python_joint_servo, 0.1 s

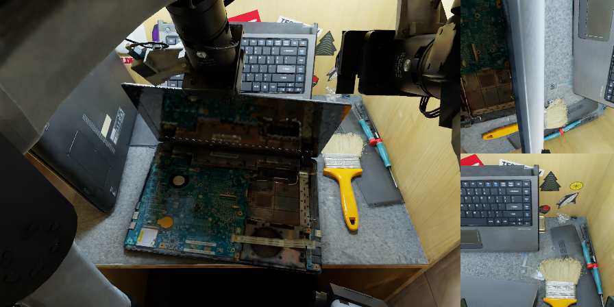R joints -20 53 66 -48 -16 -10, 279 -199 302, 83 1 -55, 0 -100 -1, 92. L joints -26 89 95 -76 3 -107, 297 -3 233, 28 -19 -94, 94 -14 31, 9. Camera -80 -2 550, 64 -1 -77, -1 -100 1
right.servo_j([-0.341, 0.922, 1.151, -0.840, -0.287, -0.183])
right.gripper.move(0.092)
left.servo_j([-0.455, 1.555, 1.652, -1.327, 0.046, -1.862])
left.gripper.move(0.009)

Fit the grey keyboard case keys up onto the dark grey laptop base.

left.servo_j([-0.439, 1.498, 1.676, -1.314, 0.062, -1.886])
left.gripper.move(0.000)
